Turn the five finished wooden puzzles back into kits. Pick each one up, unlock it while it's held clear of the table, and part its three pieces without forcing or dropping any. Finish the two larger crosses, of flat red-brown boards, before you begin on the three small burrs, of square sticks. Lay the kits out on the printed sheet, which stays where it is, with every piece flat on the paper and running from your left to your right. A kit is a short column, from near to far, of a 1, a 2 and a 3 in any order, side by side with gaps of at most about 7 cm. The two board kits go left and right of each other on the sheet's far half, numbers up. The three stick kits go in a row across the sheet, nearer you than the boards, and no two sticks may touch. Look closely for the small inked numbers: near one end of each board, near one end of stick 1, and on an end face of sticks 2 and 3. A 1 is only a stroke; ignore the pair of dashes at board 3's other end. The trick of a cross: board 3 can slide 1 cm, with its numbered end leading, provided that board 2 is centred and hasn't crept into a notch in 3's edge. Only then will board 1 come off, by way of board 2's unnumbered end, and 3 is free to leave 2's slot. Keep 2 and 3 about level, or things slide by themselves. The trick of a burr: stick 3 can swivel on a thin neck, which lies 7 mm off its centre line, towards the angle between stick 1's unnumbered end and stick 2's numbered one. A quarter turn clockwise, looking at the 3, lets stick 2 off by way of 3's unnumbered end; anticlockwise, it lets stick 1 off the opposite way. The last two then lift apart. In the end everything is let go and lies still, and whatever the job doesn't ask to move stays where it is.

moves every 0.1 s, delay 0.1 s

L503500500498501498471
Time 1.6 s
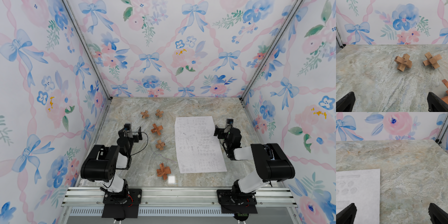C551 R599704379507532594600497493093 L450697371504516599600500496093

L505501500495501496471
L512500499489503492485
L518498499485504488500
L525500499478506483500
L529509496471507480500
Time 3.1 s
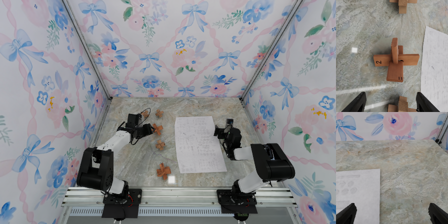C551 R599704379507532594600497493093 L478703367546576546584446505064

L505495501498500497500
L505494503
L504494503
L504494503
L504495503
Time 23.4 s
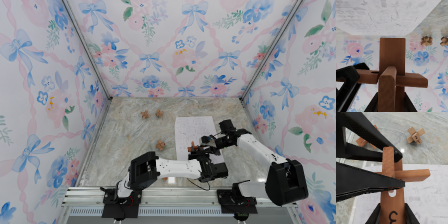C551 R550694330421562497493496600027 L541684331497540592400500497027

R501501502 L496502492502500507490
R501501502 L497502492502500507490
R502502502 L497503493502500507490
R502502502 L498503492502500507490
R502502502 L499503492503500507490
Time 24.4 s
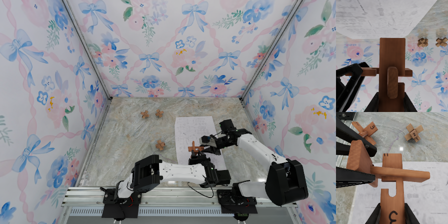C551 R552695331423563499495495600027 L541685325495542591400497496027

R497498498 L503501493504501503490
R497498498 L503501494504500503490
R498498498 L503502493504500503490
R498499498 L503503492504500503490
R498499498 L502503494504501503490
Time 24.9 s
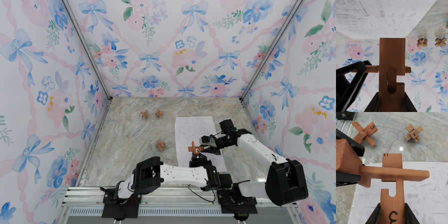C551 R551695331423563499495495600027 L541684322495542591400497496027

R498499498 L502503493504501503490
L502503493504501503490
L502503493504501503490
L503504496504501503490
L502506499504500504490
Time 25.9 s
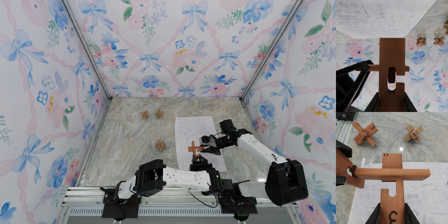C551 R551695331422563499495495600027 L541685319495539592400496496027

L501500500
hold
hold
hold
hold
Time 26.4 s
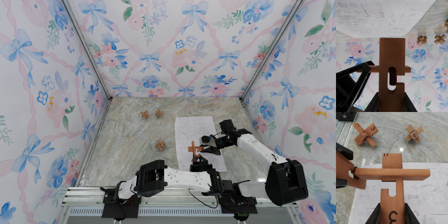C551 R551695331422563498494496600027 L542685319495538592400495496027

L500501496
L500501492
L490500489497497499490
L479499488495494497490
L458499496489488493490
L440498502484482489490
L424496508479477484490
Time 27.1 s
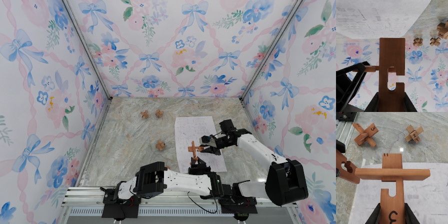C551 R551695331422563498495496600027 L537685316492540591400497493027

L419494514476472479490
L421502519472467475490
L428512520469465472490
L447523524467463467490
L463529526467462463490
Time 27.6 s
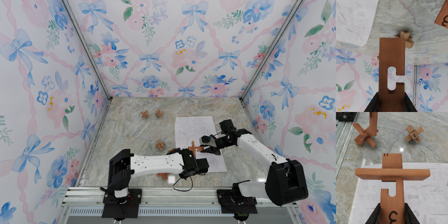C551 R551695331422563498495496600027 L506683326474567570412514455027

L490532533468464459490
L510534538470466457490
L532532543475471457490
L548530548479474457490
L559527550483478460490
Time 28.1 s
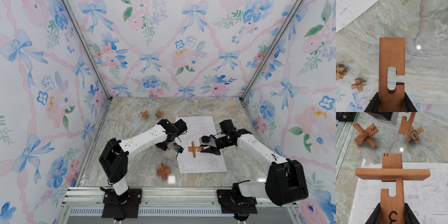C551 R551695331422563498495496600027 L497694344481593530454519413027

L562523551485480462490
L564519551487482464490
L563517550489482466490
L562515550490484468490
L562514550491484469490
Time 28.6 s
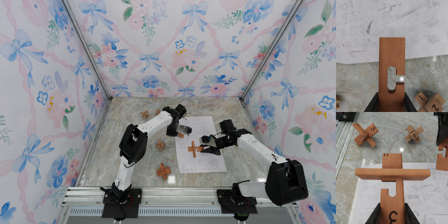C551 R551695331422563498495496600027 L516706365509599514486515402027

L556516544491487473490
L548517537491489476490
L534520523491492483490
L523522513492495487490
L514520505492497491507
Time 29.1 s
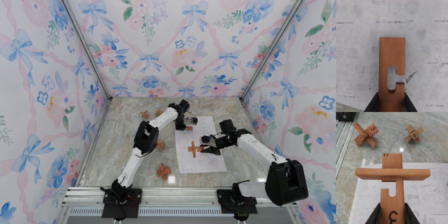C551 R551695331422563498495496600027 L532717380526596509503508400027

L510517504494498492500
L509510505496498492500
L507507504497499493500
L507507504497499494509
L506507504497499494500
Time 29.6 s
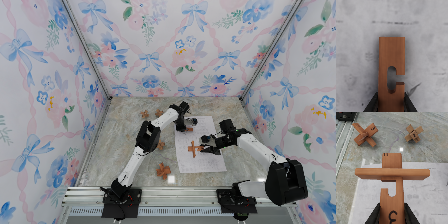C551 R551695331422563498495496600027 L534722380528596505505504400027

L506506504497499494500
L505505503497499494500
L505505503497499494500
L505505503497499494514
L505505503498500495500
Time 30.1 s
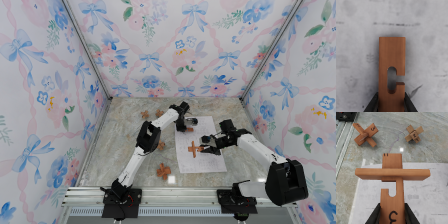C551 R551695331422563498495496600027 L534722380529596504505503400030

L505505500498500496496
L505505496498501498489
L503505498500501500494
L501505498
L500505499
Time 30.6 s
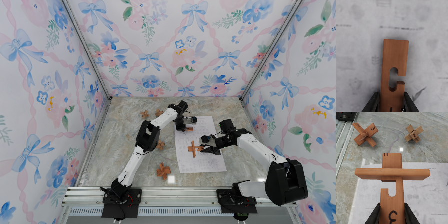C551 R551695331422563498495496600027 L535722381533594503506501400030

L499505499
L499505499500500501520
L499505499500500501520
L498505497499500502511
L496506495498500503500
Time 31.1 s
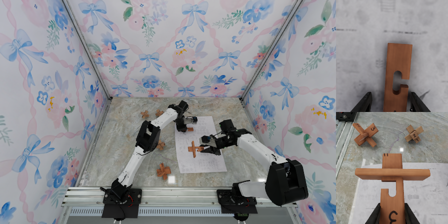C551 R551695331422563498495496600027 L535722383535594505506503400049

L496505495498500503500
L496505495498500503500
L496499495499500502521
L496492495500500501521
R499499501498502499490 L496477493501500500511
R498497502497505499490 L496462490502501499500
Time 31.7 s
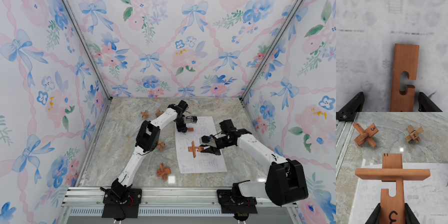C551 R551695331422563498495496600027 L536722384536593507507505400069

R496494505494511498490 L495449490504501498500
R494491509493516498490 L496436492507501496500
R492488514490523497490 L497426497509500493500
R491487518487528497490 L498418501510499491500
R490486521485533498490 L489416495501491487480
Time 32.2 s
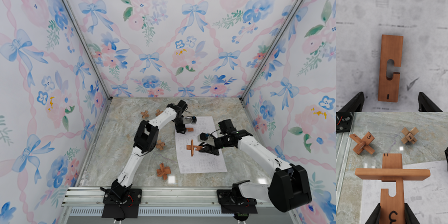C551 R548691331422563503508506599027 L533717380534594504507502400069

R490484524484536499490 L479418487490483484480
R490481527485537501490 L469416475474473480489
R490478530486538503490 L461413469463464477500
R489474532487539505490 L463413461453459476500
R488471533489539506490 L470414453448458476500
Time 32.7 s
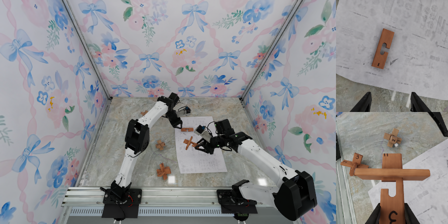C551 R543687333427566516544529585027 L523698374547588493533474409050

R488470533490539508490 L483416450444460477500
R489469534492540509490 L490419449442461478500
R490470533494537509490 L497423453440463479500
R491469532497534510490 L500426456440465480500
R494471529500527509490 L508433464449471482500
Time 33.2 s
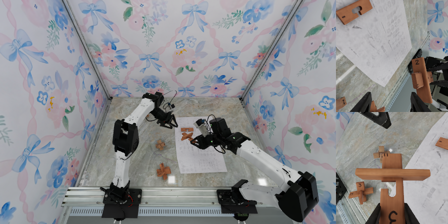C551 R538682338433567531571546554027 L516680360572562468557421476050

R497474527502522508490 L513441470458477484500
R499477524505515506490 L515450481476485487500
R498479521507510504490 L515457489489491489500
R498479519508507503490 L511461494499496490500
R497479518509505503490 L507463495503498491500
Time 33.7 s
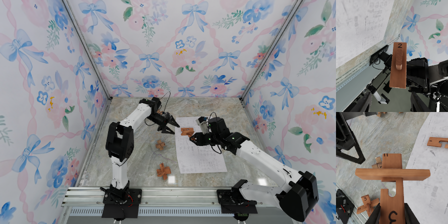C551 R538680341436567539577552537027 L519674352585539464550419531050

R497480517509504503490 L502464496505499492500
R497481517509504502490 L500465495506499493500
R498483514508503502490 L500465494507500493500
R498489510506502501490 L500466494507500493500
R499496505503501500490 L499468494507500494500
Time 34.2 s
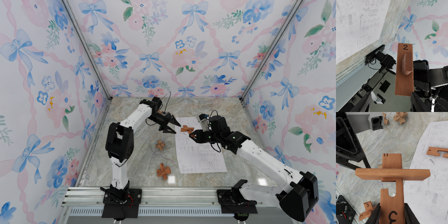C551 R537676345436563545577552538027 L520671352587536465547419533050

L499477496505500496500
L500487499503500498500
L501496501
L501500502
L501500502
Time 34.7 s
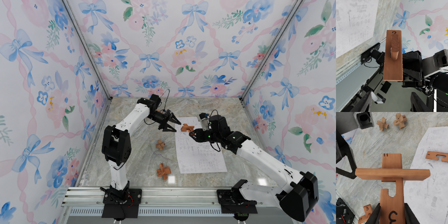C551 R537675346437562547577551538027 L520664351588534467544415530050

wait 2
L500502501
L500503501
L500503501
L500503501
L500502501
L500502501
L500503501
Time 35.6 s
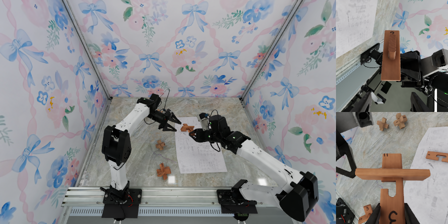C551 R537675346437562547577551538027 L520664351588534467543415529050

L500503500
L500503500
L500503500
L500503500
L501505503500501500522
L503506505500502499522
L508508506500503498512
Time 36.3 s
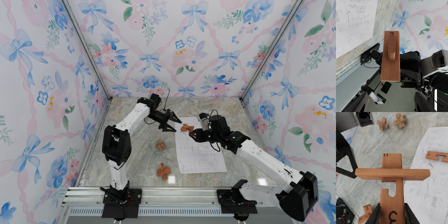C551 R537675346437562547577551538027 L521664352588534467543415529065

L513508504500503497500
L518506498500502497500
L522504494501502496500
L519503493500500497500
L514500494
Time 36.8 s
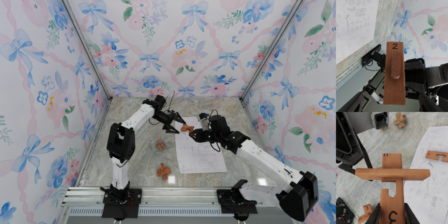C551 R537675345437562546577551538027 L527670352587533464544415528071

L507493498501499497500
L502488499502499497500
L499487498502499497500
L499487497502499497500
L499487497502500497500
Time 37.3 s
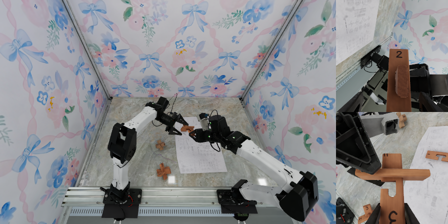C551 R537675345437562546577551538027 L530672352587533464544415529071

L498488496
L498489496
L499492496
L499497497
hold
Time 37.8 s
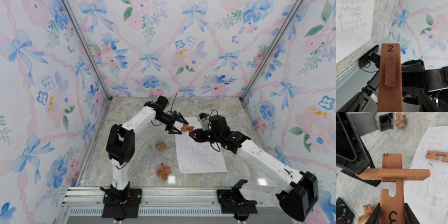C551 R537675345437562546577551538027 L529669351588532465542413527071

L500502500
hold
hold
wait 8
L500501501500500501460
L500501501500500501460
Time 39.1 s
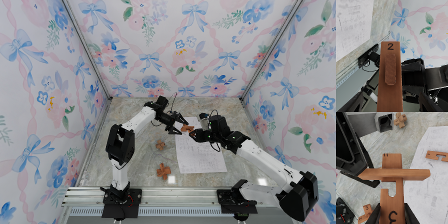C551 R537675345437562546577551538027 L529669351588531464542413527062

L500501501500500501473
L500501501500500501493
hold
hold
hold
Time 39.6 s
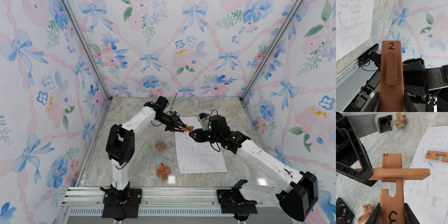C551 R537675345437562546577550538027 L529669351588531464542414528028

hold
L500501501501500500489
L500501501501500500489
L500501501501500500490
L500501500500500500490
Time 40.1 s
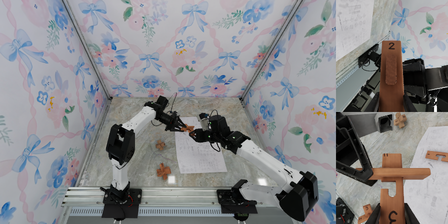C551 R537675346437562546578550538027 L529669351588531464542414528027

L500501500500499500490
L501501500500498502490
L501500500500497503490
L499500502499497503490
L497500503499498503490
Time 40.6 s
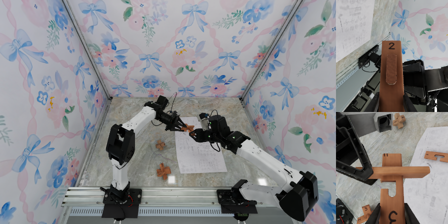C551 R537675346438562547578550537027 L530669352588532465542414528027

L496499503
L496499505
L496500506
L496500507
L494500509
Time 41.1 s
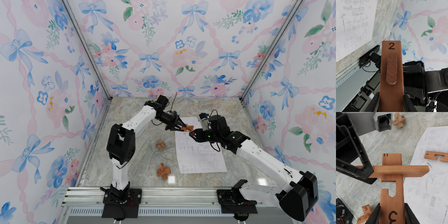C551 R537675346438562547578550537027 L529669352587534465544415529027

L493501510
L494500509
L494501509
L494500509
L494500509
